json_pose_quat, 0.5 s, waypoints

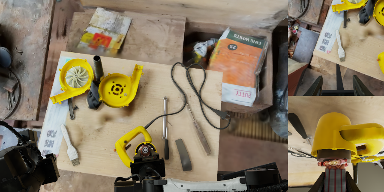R 176 45 111, 64 -6 -77, 10 100 1, 32. L 218 332 222, 43 0 -90, 0 -100 0, 51. Camera 136 59 962, 26 -6 -96, -23 -97 0
{"right": {"position": [0.176, 0.045, 0.111], "rotation": [0.339, 0.048, 0.940, -0.014], "gripper": 0.032}, "left": {"position": [0.218, 0.332, 0.222], "rotation": [0.000, 0.976, 0.001, 0.219], "gripper": 0.051}}

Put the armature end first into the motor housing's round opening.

{"right": {"position": [0.179, 0.044, 0.097], "rotation": [0.350, 0.050, 0.935, -0.009], "gripper": 0.000}, "left": {"rotation": [-0.001, 0.976, -0.001, 0.219]}}
